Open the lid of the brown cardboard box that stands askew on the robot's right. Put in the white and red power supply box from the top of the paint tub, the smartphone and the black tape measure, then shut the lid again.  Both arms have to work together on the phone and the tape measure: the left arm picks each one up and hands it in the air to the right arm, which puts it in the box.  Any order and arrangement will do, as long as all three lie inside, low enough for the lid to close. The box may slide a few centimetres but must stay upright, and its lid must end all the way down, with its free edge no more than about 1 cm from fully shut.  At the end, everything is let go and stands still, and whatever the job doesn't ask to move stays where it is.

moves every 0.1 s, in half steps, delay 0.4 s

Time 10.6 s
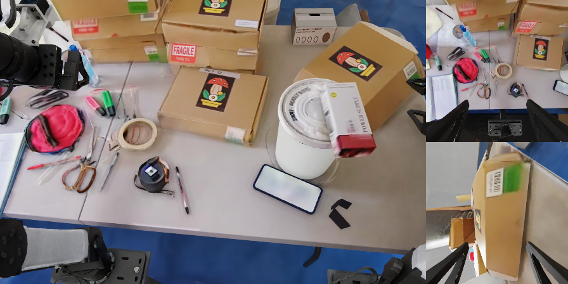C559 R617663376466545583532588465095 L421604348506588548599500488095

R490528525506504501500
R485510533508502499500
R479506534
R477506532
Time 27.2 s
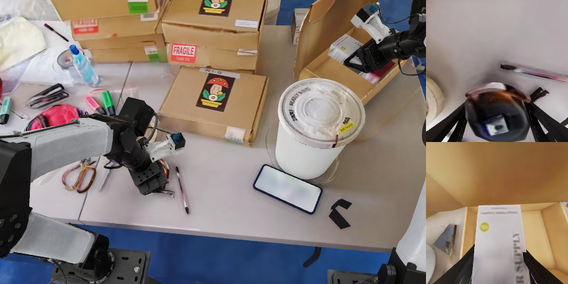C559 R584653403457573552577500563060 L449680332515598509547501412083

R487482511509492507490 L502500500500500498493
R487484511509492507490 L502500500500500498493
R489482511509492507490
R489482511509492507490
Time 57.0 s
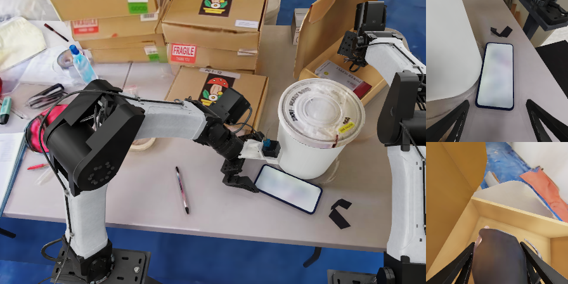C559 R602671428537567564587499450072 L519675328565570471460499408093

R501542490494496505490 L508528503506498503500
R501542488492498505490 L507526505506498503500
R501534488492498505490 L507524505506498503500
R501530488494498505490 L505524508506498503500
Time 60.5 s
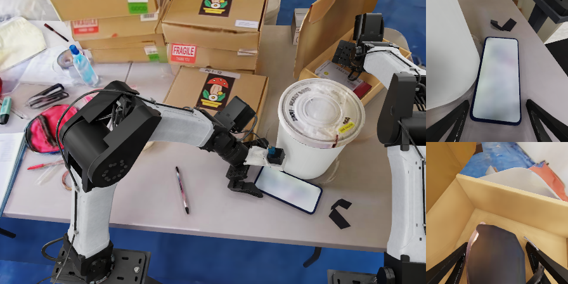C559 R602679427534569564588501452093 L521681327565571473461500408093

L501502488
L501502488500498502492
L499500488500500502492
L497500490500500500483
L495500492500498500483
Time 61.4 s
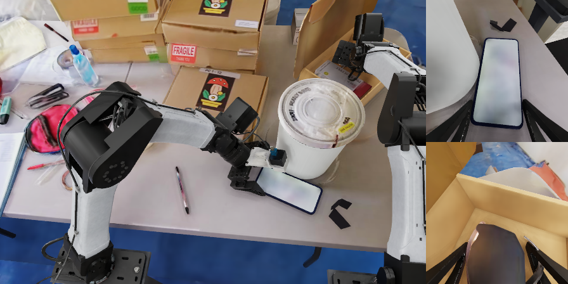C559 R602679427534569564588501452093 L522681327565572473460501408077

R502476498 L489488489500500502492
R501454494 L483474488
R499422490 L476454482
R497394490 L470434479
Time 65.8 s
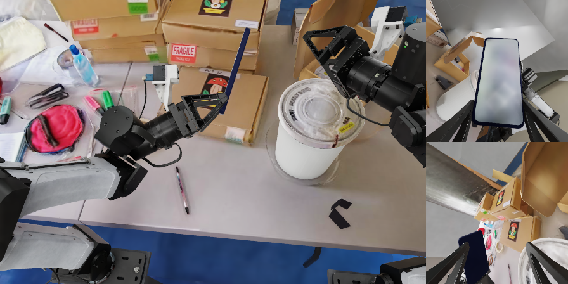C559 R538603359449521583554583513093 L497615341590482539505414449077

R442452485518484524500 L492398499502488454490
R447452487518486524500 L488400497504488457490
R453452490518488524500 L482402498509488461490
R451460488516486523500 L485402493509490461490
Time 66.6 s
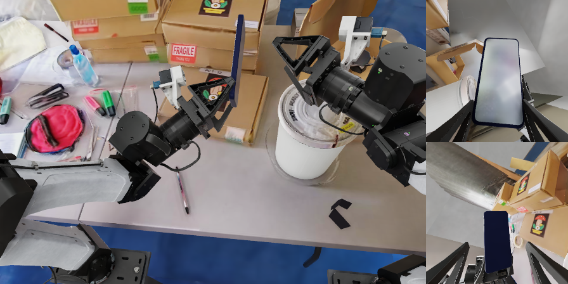C559 R521598351433504574535590527093 L502610343581475554492405469077

R474480504509494513500 L483418486520498476490
R474484504509494511500 L483416486522500476490
R476484502509496511500 L483416486522500476490
R476484502509496511500 L482416484522500476490
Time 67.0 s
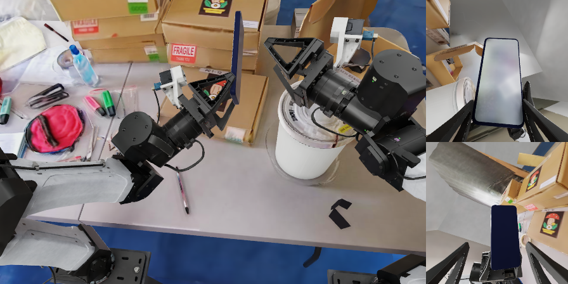C559 R516596349429497571527591531093 L502609344578474557489405472077

R478484504507496511500 L482416484522500476490
R487486509507498509500 L482416484522500476490
R491488511507500507500 L482416484522500476490
R493488511507500505500 L482416484522500476490
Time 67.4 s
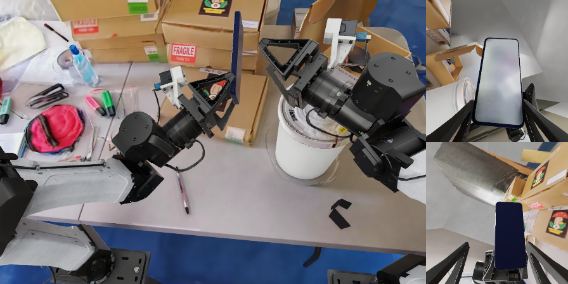C559 R513595347427494568524591533093 L502609344578474557489404473077

R493490511507500505500 L482420484522500478490
R493490511507500505500 L484432483518500480490
R493490511507500505500 L487448485515500485490
R493490511505500506500 L489462489511500489490
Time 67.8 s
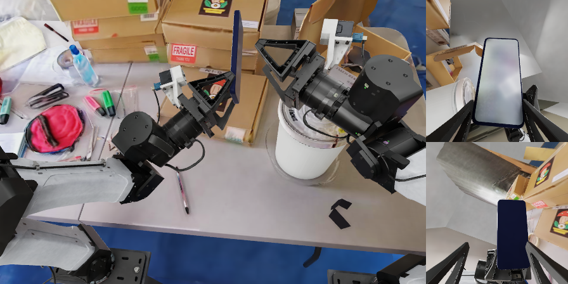C559 R512595347427493568522592534093 L502608344578473557488405472077

R491492511505500506500 L491470491509500491490
R491492511505500506500 L491470491509500491490
R493492511505500506500 L491470491509500493490
R493492511505500506500 L491472491509500493490
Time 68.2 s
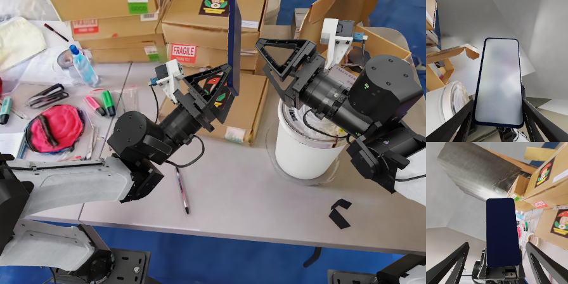C559 R512594347427492568522591534093 L501602343576466556482407467077

R493492511505500506500 L491472491507500493490
R493492511506500503500 L491472491507500493490
R491492511506500503500 L491472491507500493490
R493490509504500504500 L493476493507500493490
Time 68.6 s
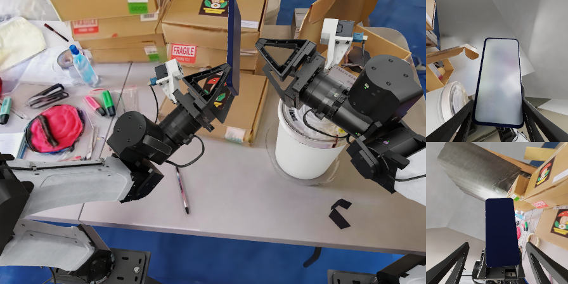C559 R512594347427492568522592534093 L501602343576465556482407467077

R495486507506500503500 L493476493507500493490
R494484505507500505500 L493478493507500493490
R494486505507500505500 L493480493508500495490
R494486505507500505500 L493480493508500495490
R495486507506500503500 L495480494506500495490
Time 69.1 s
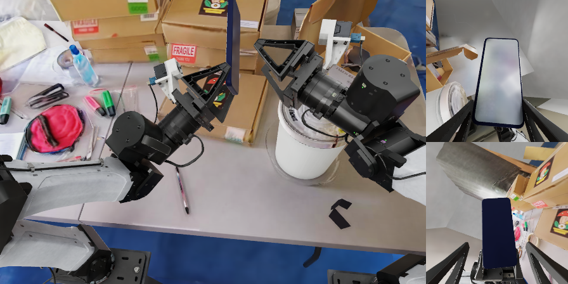C559 R512595348427493568522592533094 L501601343575465556481408466077

R495488507506500503500 L495480494506500495490
R497490506504500504500 L495480494506500495490
R497490506504500504500 L495482492506500495490
R495490507504500504500 L495484492506500495490
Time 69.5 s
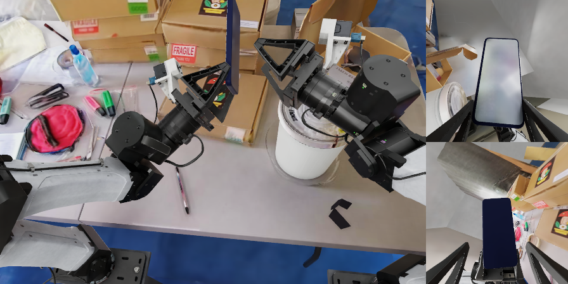C559 R512595348427492568521592534094 L500601343575464555481408466077

R495490507504500504500 L495486494506500495490
R497490506504500504500 L496488496506500497490
R495490507504500504500 L496488496
R495490507504500504500 L496490496
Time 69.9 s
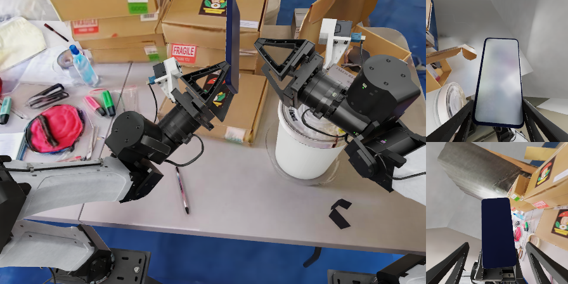C559 R512595348427492568521592534094 L500600343575463555481408465077

R497490506504500504500 L496490496
R497490506506500503500 L496490496
R495490507504500504500 L496490496
R495490507504500504500 L496490496
R495490507 L496490496
R495490507504500504500 L496492498
R497490506504500504500 L496494498
R496490504 L498498500
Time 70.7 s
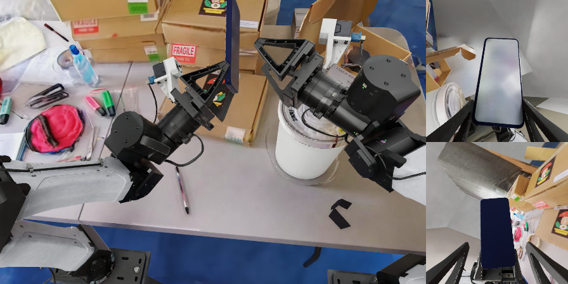C559 R512595348427492568521592534094 L500599343575463555480408465077

R496486504506500503500
R496488504506500503500
R496488504
R496490502
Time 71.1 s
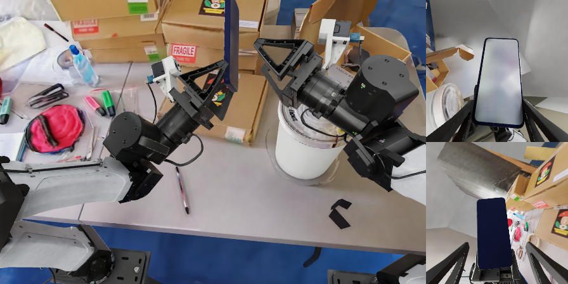C559 R512595348427492568521592534094 L500598342574461555479409464077

R498490502
R498490502
R489486513508502501500
R482482522512502499500
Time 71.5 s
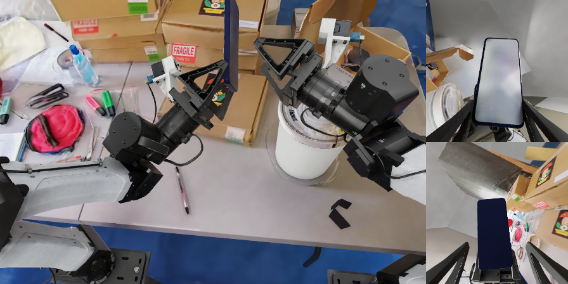C559 R512595348427491567521592534094 L500598342574461555479409464077

R475476530514502499500
R473462533520502498500
R471450535522502502500
R469450533520502502500
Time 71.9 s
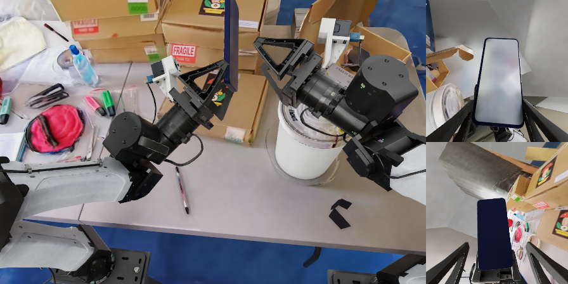C559 R511595349427492567521592534094 L500598342574461555479409463077

R474458526516502503500
R478462524512502503500
R480464522512502503500
R480464522512502503500
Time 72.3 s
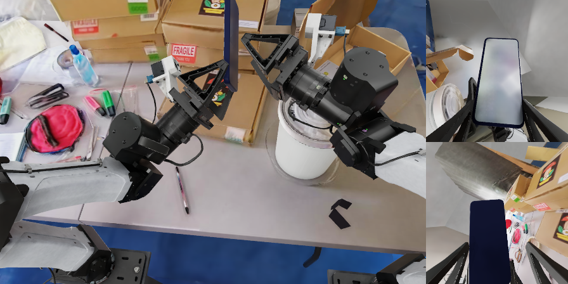C559 R507596353426492567523590536094 L500598342574461555479409463077

R480468520510502503500
R483472516510502503500
R483474516510502501500 L502504498
R481476516510500501500 L504504498
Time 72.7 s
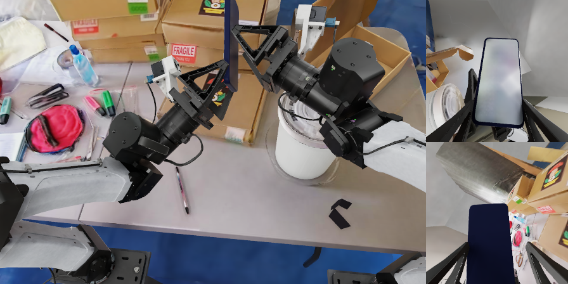C559 R503594357426491567523590537094 L500598342574461555479409463077

R481478514508500501500 L506504495
R481480512508498501500 L506506495
R481482510508498501500 L508506495
R483482508508498501500 L507506493498506502490
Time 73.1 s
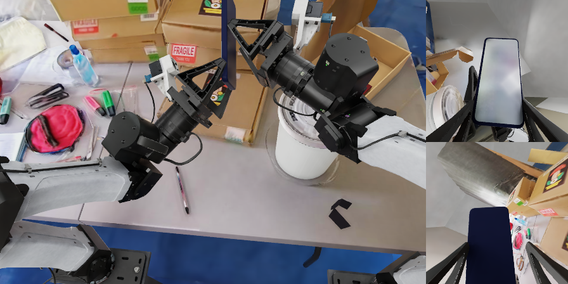C559 R502593359428489568523590538094 L499598343573460556479410463077

R484484505506498499500 L509506493498506502490
R486484503506498499492 L509508491498506502490
R486484503506498499492 L509508491498506502490
R486486503506498499483 L509508491498506502490
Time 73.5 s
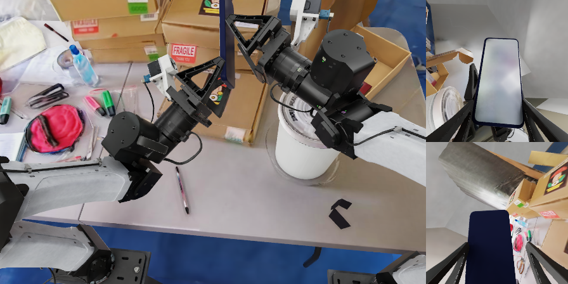C559 R501592361428488569522589539094 L498597344572460557479410462077

R486490503504498500483 L509508491498506502490
R486492503504498500483 L509508491498506502490
R486494503504498498483 L509508493498506502490
R486496505504498498483 L509506493498506502490
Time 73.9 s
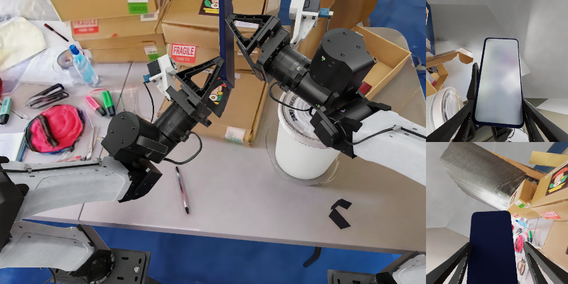C559 R501591360428487569522589539084 L498597344572460557479410462077

R486496503502498498483 L507506493
R486498503502498498483 L507506493
R486500503502496498483 L507504493
R486502503502496498483 L505504493
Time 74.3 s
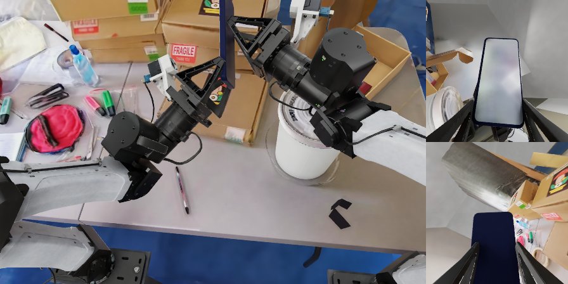C559 R501590360429486569522589540057 L499597343572460556479410463077

R486502503502496496483 L506504495
R484504503500496496483 L505502493
R484504503500496496486 L505502493
R484506503500496496489 L506502495
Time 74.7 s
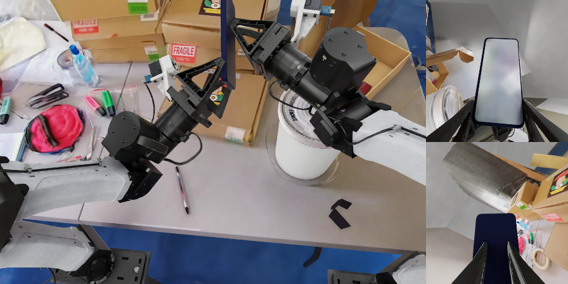C559 R501589361429485569522589541032 L499598343573461556479409464077

R484506503500496496492 L506502495
R484506503500496496500 L506502495
R484506503500496496500 L504502496
R484506503500496496500 L504502496
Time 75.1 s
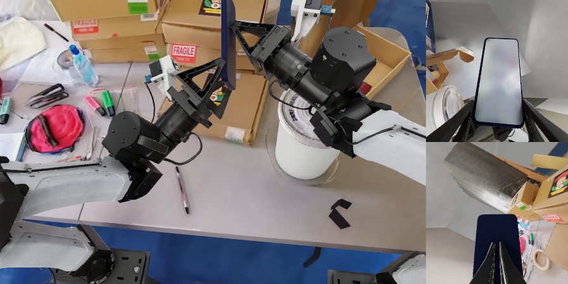C559 R501589361429485569521589541003 L499598343573461556479409464077

R486506501500496496500 L505502493
R488506499 L505502493
R490506497 L507502491502506502490
R490506497 L507502491502506502490
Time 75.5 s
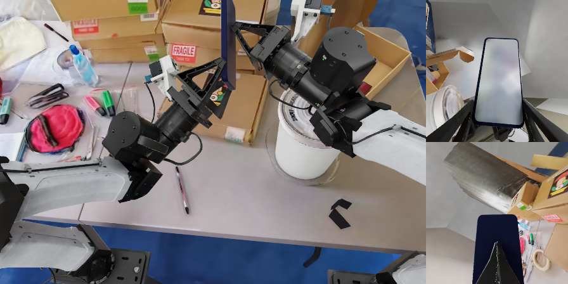C559 R501589361429485569522588541000 L499598343573461556479409464077

R490506497 L507502491502506502490
R490506497 L507502491502506502490
R492506497 L507502491502506502490
R494506497 L509502491502506502490
R494508497 L509502491502506502490
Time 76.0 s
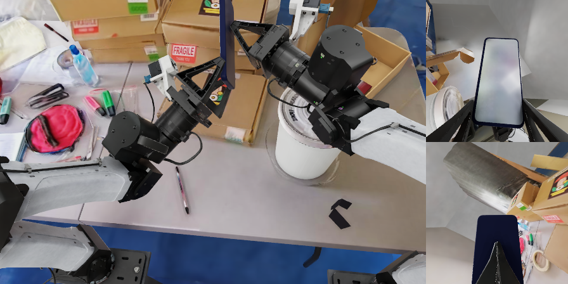C559 R501589362429485569522588542000 L499598344572461557479409464077

R494508497 L509504491502506502490
R494508497 L509504491502506502490
R494508497 L509504491502506502490
R494508497 L509504491502506504490
R494508497 L509504491502506504490
R496508496498496498540 L509504491502506504490
R496508496498496498540 L509504491502506504490
R493504495498496500540 L511510493500506504490
R493496491502494500540 L514520497495506509490
R493494489502494502540 L514522499495506509490
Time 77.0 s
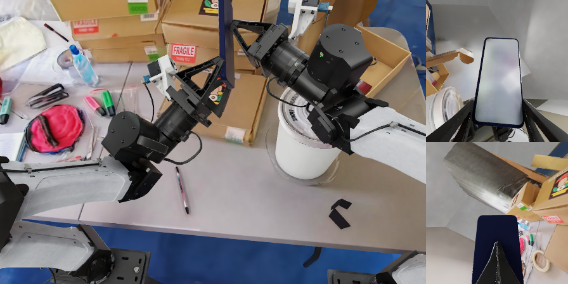C559 R500589362429485569523588542008 L498597344572460557479410463077

R493490487504492502528 L518530500491506511490
R493484485504492504513 L520538504489506513490
R493484485506492503505 L523542506487506515490
R493482485506494503500 L523544506487506515490
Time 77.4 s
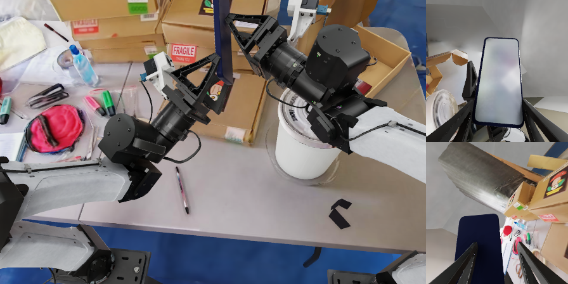C559 R501592363430489570525589539074 L497594342570454555475412459077

R493482485506494503500 L523544506487506515490
R493482485506494503500 L523542506487506515490
R491484485506492503500 L523544506487506515490
R487484487506494503500 L523542506487506515490
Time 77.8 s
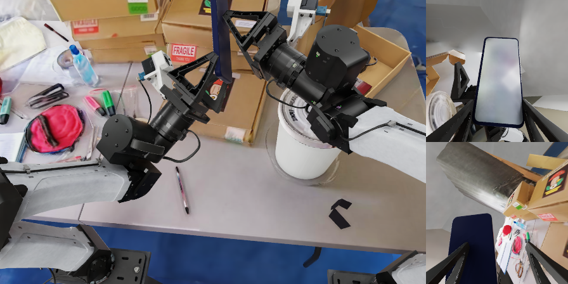C559 R500592363430489571525589538093 L497593342569453554474413457077

R485484487506494503500 L523544506487506515490
R485484487506494503500 L523544506487506515490
R485484487506494503500 L523542506487506515490
R485484487506494503500 L523542506487506515490
R485484487506494503500 L523544506487506515490
R487484487506494503500 L523544506485506515490
R487484487506494501500 L523544506485506515490
R489484487506494501500 L523544506485506515490
R489486487504492502500 L523544506485506515490
R489484487506492501500 L523544506485506515490
R489484487506492501500 L523544506485506515490
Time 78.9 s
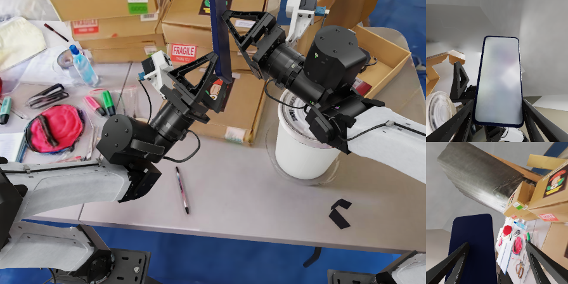C559 R500592363430489571525589538093 L497592342569452554474413457077

R489484487506494501500 L521540506487506513490
R489482487506494503500 L521538506487506513490
R491482487506494503500 L518536504489506513490
R491482487506494503500 L518538504489506513490
R491482487506494503500 L518536504489506513490
R491482487506494503500 L518536504489506513490
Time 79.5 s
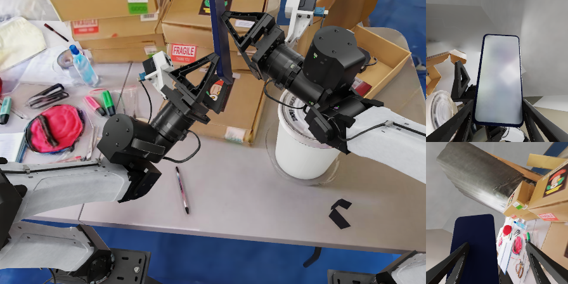C559 R500592363430489570525589538093 L497593342570454554475413458077

R491482487506494503500 L518536504489506513490
R491482487506494501500 L518536504489506513490
R493484489506494501500 L518536504489506511490
R493486491506494501500 L518536504489504511490
R493484491506496501500 L516534505489504511490
R493484491506496501500 L517534507489504511490
R495486490504496502500 L516534505489504511490
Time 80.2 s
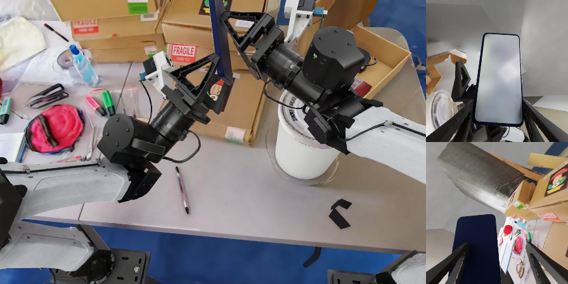C559 R499592363430489570524589539093 L497593342570454554475413458077

R495486490504496502500 L516532505489504511490
R495486490506496501500 L514532505491504511490
R495484490506496501500 L514530505491504509490
R495484492506496501500 L514530505491504509490
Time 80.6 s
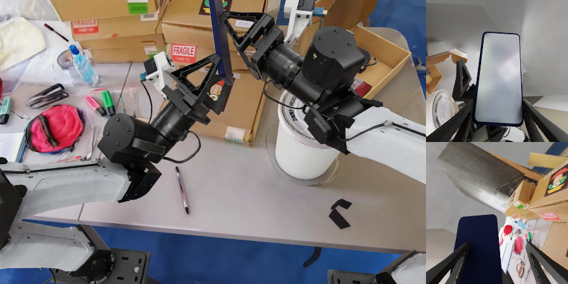C559 R499592363429488570524589539093 L497594342571455554476412459077

R495486492506496501500 L514528505491504509490
R495486492506496501500 L514528505491504509490
R495484490506496501500 L514528505491504509490
R495486490506496501500 L514530505491504509490
R495486492504496502500 L514530505491504509490
R495486492504496502500 L512528505491504509490
R495486492506496501500 L512528505491504509490
R495486492506496501500 L512528505491504509490
R495486492506496501500 L512526505491504509490
R497484492506496501500 L512526505491504507490
R497484492506496501500 L512524503493504507490
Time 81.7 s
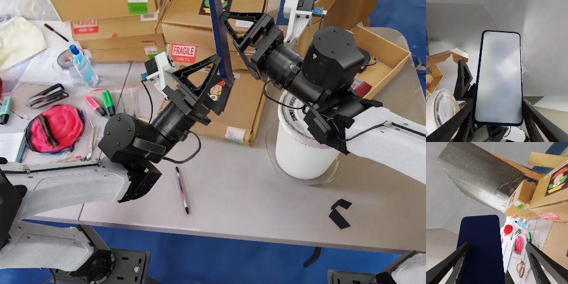C559 R499592363429488570523589539093 L498595342571456554476412459077

R497484492506496501500 L510524503493502507490
R497484492506496501500 L510524503493502507490
R497484492506496501500 L510524503493502507490
R503484492506496501500 L510524503493502507490
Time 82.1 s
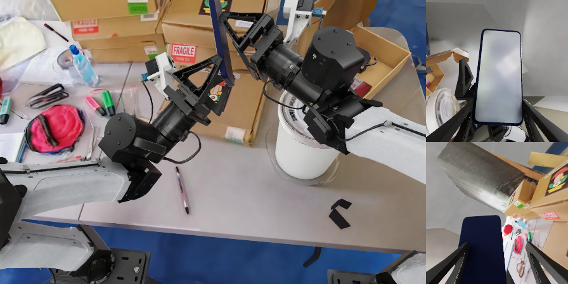C559 R499592362429488569523589539093 L498595342572456554477411460076

R511484493 L511522505493502507490
R511484493 L511522505493502507490
R518486494 L509520505492502505490
R522484494 L506516503494502505490
R528482493 L504514504
R530482493 L502510504
R532482493 L500508504
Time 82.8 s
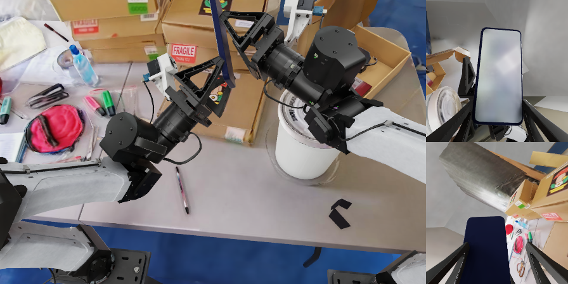C559 R499592362428488569523589540093 L499596342573458554478411461076

R530484495 L497502506
R541488510500514502500 L474478520503484490490
R545482514500516504500 L466474527503480486490
R546482516500518504500 L465474529503478486490
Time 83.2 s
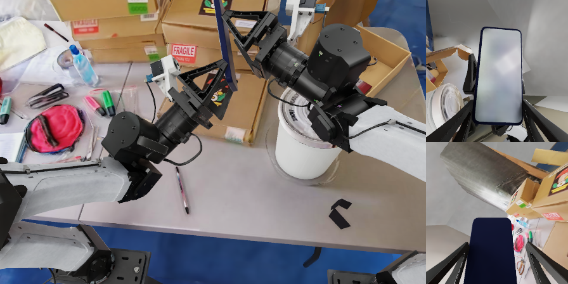C559 R499591361425487565521588542093 L501599341577463552480409464076

R548480516500518504500 L463472532503476484490
R548478518503520506500 L463472532503476484490
R548478518503520506500 L461470534503476484490
R548476518503520506500 L461470534503474484490
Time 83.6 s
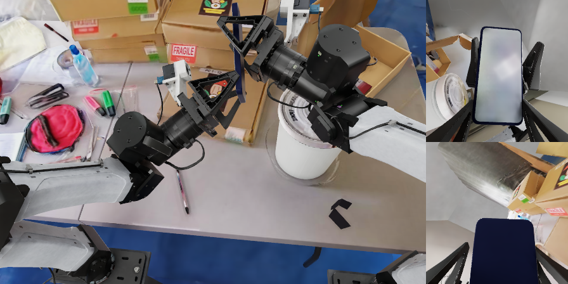C559 R497592359422489561521588542094 L504602338582466547481408466076

R550476518503520506500 L461470534503474484490
R550476518503520506500 L461470534503474484490
R550476518503520506500 L461470534503474484490
R550476518503520506500 L459468534503474484490
R550476518503520506500 L461470534503474484490
R544478516503520506500 L463472532501476484490
R542482518503520506500 L463474533501476486490
R542484518501520506500 L463476533499476486490
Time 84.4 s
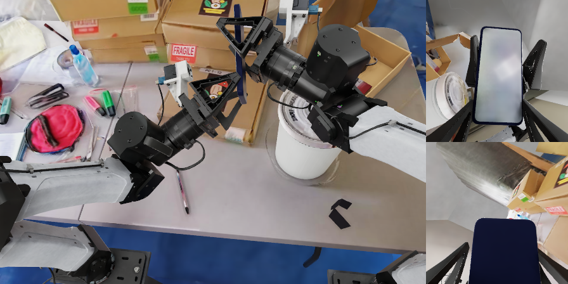C559 R497592359421489561521588542094 L505602338582467546481408466076

R542484518501520506500 L465476533499476486490
R542484520503520506500 L465476533499476486490
R542484520501520506500 L465476533499476486490
R542484520501520506500 L465476533499476486490
R542484518501520506500 L465476533499476486490
R542484520501520506500 L465476533499476486490
R542484520501520506500 L467478531501476486490
R542486520501520506500 L470480527501480488490
R542486520501520506500 L476482520501484490490
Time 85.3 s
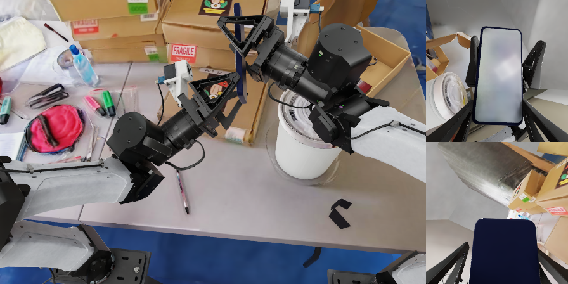C559 R497591358421489561520588543094 L504601338582465545480408466076

R542488520500520504500 L479484516501486492490
R542488520500520504500 L481486514501488494490
R542490520500520504500 L483486514501488494490
R540490520500520504500 L483488514501488494490
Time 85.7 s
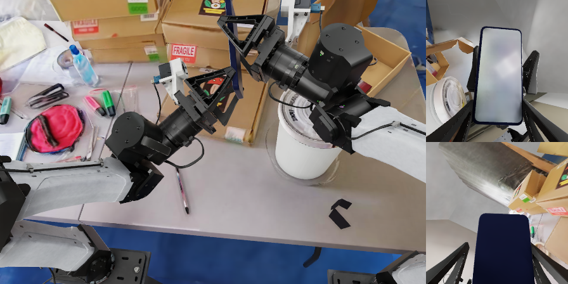C559 R498591358421488561520588543094 L503600340579464549480408465076

R540490520500520504500 L483488514501488494490
R540490520500520504500 L483488514501488494490
R542490522500520504500 L483486514501488494490
R542490522500520504500 L481486514501488494490
R538492519500518504500 L483488514501488494490
R534494519500516504500 L485490511501488494490
R532496519498516504500 L487492511502490496490
R532496519498516504500 L487492509502490496490
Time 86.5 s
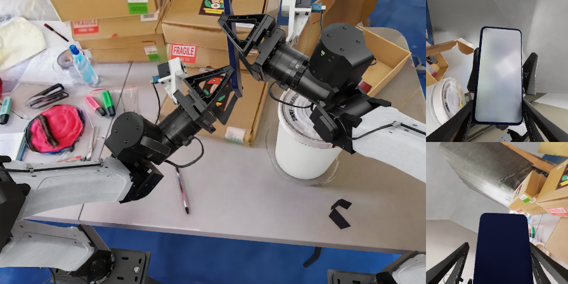C559 R498590358422488561520588543094 L502600340578463550479409465076

R530496517498516504500 L489492507502492496490
R530498517498516504500 L489492507502492496490
R530498517498516504500 L491494507502492496490
R530498517498516504500 L491494507502494498490
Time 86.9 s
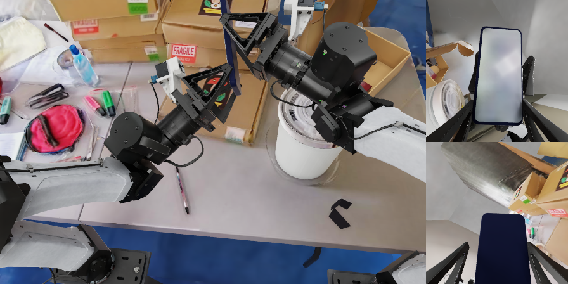C559 R499589358422487561520588543094 L501599341577462551479409465076

R530498517498516502500 L491494507502494498490
R530498517498514502500 L490494505502494498490
R526500516498512502500 L492494505502494498490
R522502516498512502500 L492494505
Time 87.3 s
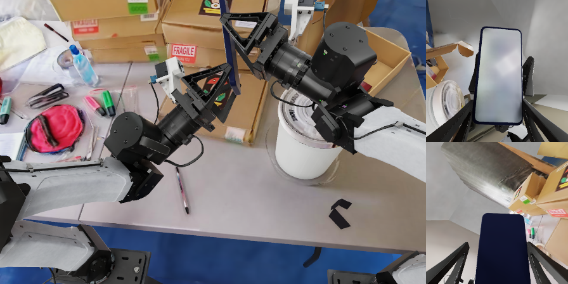C559 R499589358422487562520588543094 L501599341577462552479409465076

R520506516496510502500 L492494505
R520508516496510502500 L494494503
R517508514496510500500 L494494503
R517510514496510500500 L494494503
